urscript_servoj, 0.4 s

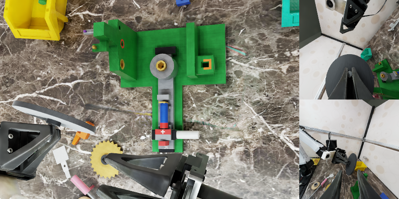R joints 30 61 41 30 -41 -5, 238 -37 350, 31 94 13, 92 -33 20, 35. L joints -16 68 32 46 54 63, 278 89 292, 35 -93 10, -27 -20 -94, 11. Camera 299 -189 692, 7 32 -95, 3 -95 -32
servoj([0.5270, 1.0630, 0.7166, 0.5234, -0.7161, -0.0910]) # right
rq_move(158) # right
servoj([-0.2765, 1.1895, 0.5511, 0.8000, 0.9414, 1.0914]) # left
rq_move(225) # left

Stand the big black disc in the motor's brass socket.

servoj([0.5270, 1.0637, 0.7273, 0.5271, -0.7128, -0.0910]) # right
rq_move(156) # right
servoj([-0.3461, 1.1970, 0.6142, 0.9660, 0.9495, 1.1785]) # left
rq_move(255) # left
